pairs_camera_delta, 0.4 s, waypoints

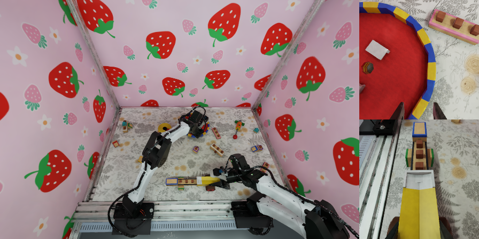R 165 328 782, -85 35 40, -1 -77 64, 38. L 132 86 1008, 40 24 88, 65 60 -46, 31. Camera 904, 2 -63 -78

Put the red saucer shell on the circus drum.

R: position x=+0 y=+0 z=+0 grip=-38 | L: position x=+29 y=-2 z=+2 rotation rx=+1.7 ry=+4.6 rz=+0.4 grip=-1
